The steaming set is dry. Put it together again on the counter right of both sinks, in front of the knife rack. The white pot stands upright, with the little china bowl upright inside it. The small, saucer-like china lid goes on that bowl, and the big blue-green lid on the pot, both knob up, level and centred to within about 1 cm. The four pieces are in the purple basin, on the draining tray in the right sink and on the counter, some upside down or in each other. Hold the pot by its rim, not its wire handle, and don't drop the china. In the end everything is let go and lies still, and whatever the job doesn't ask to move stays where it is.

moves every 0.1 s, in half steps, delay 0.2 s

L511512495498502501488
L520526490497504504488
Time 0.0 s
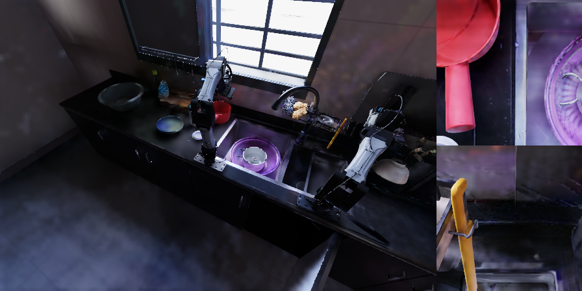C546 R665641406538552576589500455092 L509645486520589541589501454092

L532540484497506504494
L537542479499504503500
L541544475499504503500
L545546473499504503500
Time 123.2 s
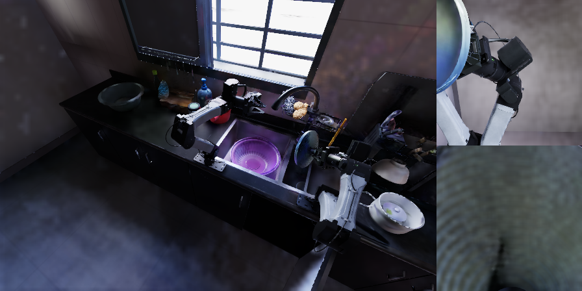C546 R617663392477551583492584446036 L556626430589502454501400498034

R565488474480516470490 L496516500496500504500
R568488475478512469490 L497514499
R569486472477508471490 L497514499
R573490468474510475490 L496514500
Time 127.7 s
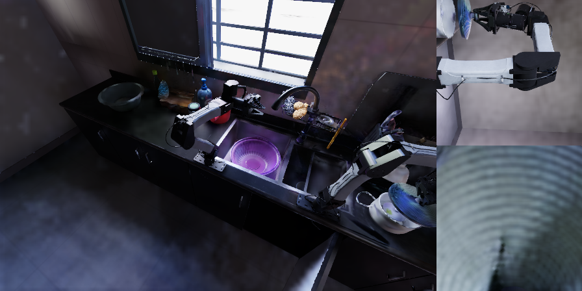C546 R707672335522598500486503401036 L556628430588503453503400500034

R490522498502502508490
R490520498502502508490
R489520496501502506490
R490518498501502506490
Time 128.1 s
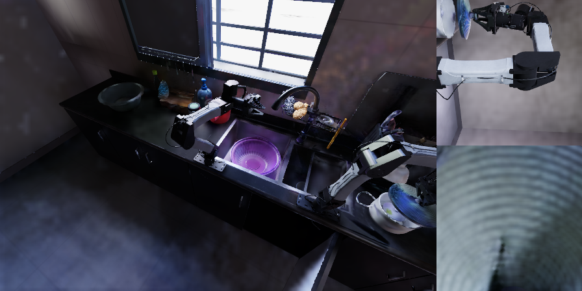C546 R707673334522598500487503401036 L556628430588503453503400500034

R488518499501502506490
R488518499501502506490
R488518499501502506490
R488518499501504506490
R488518499501504506490
R488518499501504506490
R488518499501504506490
R483534502499504512490
R479546502499504516490
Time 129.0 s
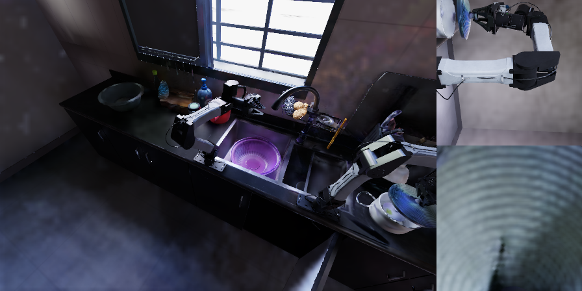C546 R707674334521598500487503401036 L556628430588503453503400500034

R485544501499504512490
R492538502497504508490
R496534502497504504490
R496532504497504504490
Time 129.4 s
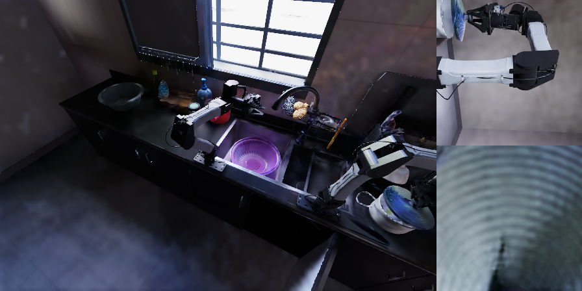C546 R704679334516599500486502401036 L556628430588503453503400500034

R494530505498504505490
R495524507498502505490
R496516506
R496512506
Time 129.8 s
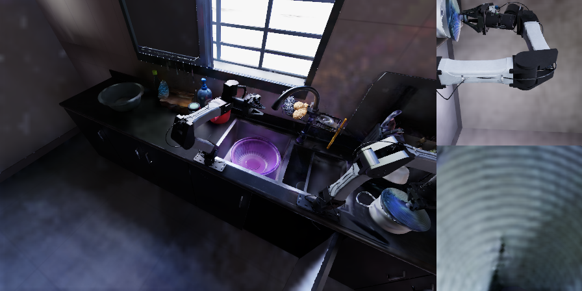C546 R704683334515599499485502401036 L556628430588503453503400500034

R503502501499502498490
R510492497499502494490
R508490498
R504492498
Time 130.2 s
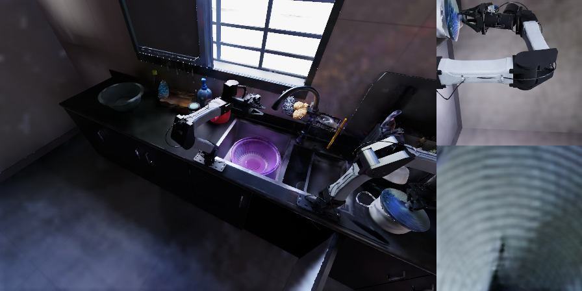C546 R705684334517599499485501401036 L556628430588503453503400500034

R504492498
R504492498
R504492498
R504492498
R504492498
R504492498
R504492500
R504492500
R504492500
R504492498
R504492498
R495496503500498500490
R486500507
R479502506
R472504507
R470504508
R472506507499498498490
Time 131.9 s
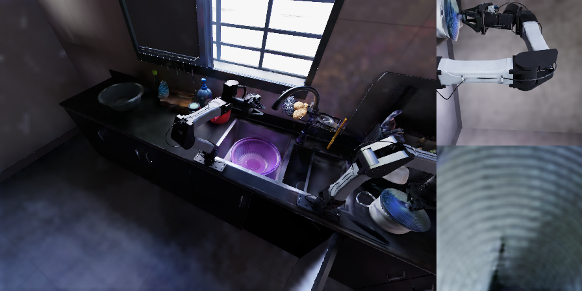C546 R704684334517599499485501401036 L556628430588503453503400500034

R474512506499498494490
R476516505498498492490
R479518506500498491490
R480520505500498491490
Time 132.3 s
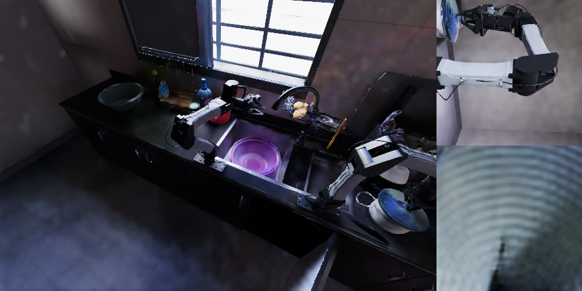C546 R702685335523597498485501401036 L556628430588503453503400500034

R485520505498498492490
R487520504499498494490
R487516504
R487512504
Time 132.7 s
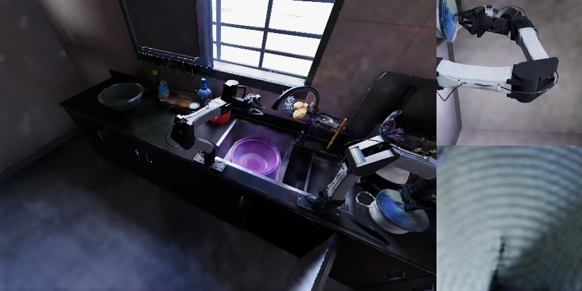C546 R702686335530595497485501401036 L556628430588503453503400500034

R490508503501500502490
R496504500500500500490
R494504501
R494504501
R494506501
R494506501
R494506501
R492506502
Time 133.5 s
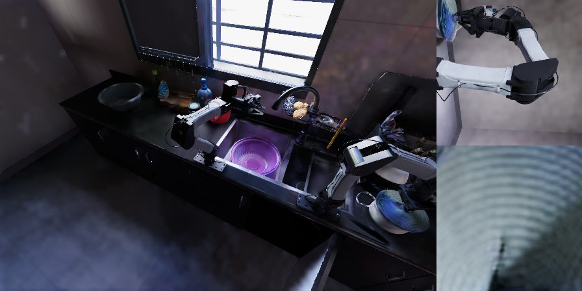C546 R702687335531595496485501401036 L556628430588503453503400500034

R492506502
R492504502
R492504502
R492504502
R492504502
R492504502
R494504501
R496504500
R496504500
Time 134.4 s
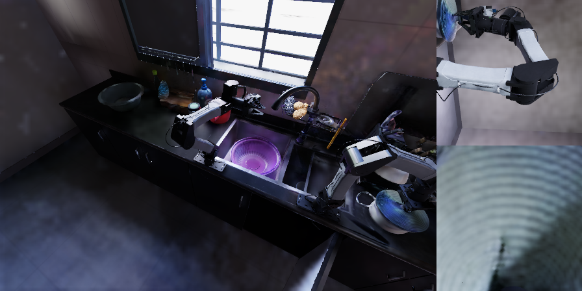C546 R702687335532595496485501401036 L556628430588503453503400500034

R496504502
R496504502
R496504502
R496504502
R496504502
R496504500
R496504500
R497504499
R498504501
R498504501
R498504501501500502526
R498504501501500502526
R498504501501500502521
R498504501
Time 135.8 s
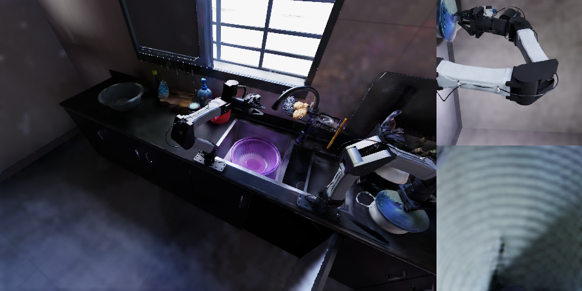C546 R702687335532595496485501401049 L556628430588503453503400500034

R498504501
R498504501
R492480502
R487456502500500500500
R487426502
R496400500499498489500
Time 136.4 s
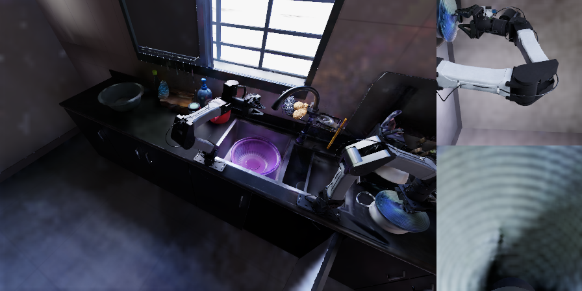C546 R699687335529596497485501401060 L556628430588503453503400500034

R494392501498498487500
R490396503499498489500
R493410499498498492500
R496422500498498492500
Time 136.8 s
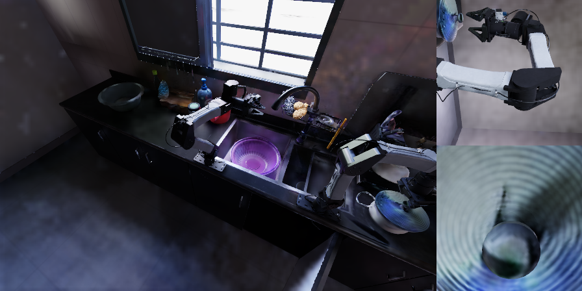C546 R694672336529596497485501401060 L556628430588503453503400500034

R504450498499498494500
R508470498
R510486497
R509494496499500498500
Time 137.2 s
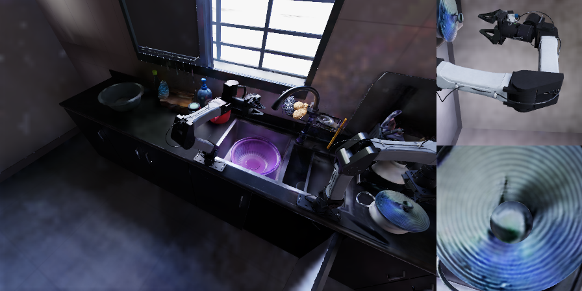C546 R692664336531595496485501401060 L556628430588503453503400500034

R509494496
R507494496
R508494498
R508494498
R508494498
R508494498
R508494498
R508494498
R508494498
R508494498
R505498497
hold
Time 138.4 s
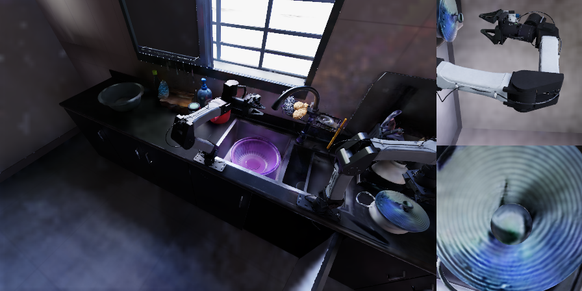C546 R693663336532595496485501401060 L556628430588503453503400500034

hold
hold
hold
hold
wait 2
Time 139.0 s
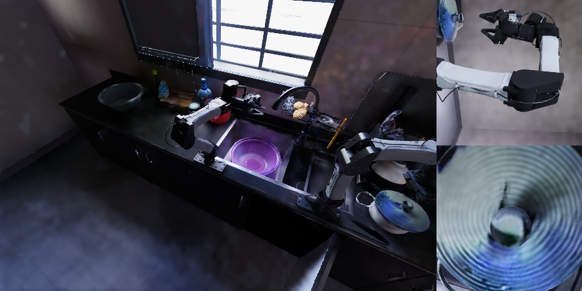C546 R693663336531595496485501401060 L556628430588503453503400500034

hold
hold
hold
hold
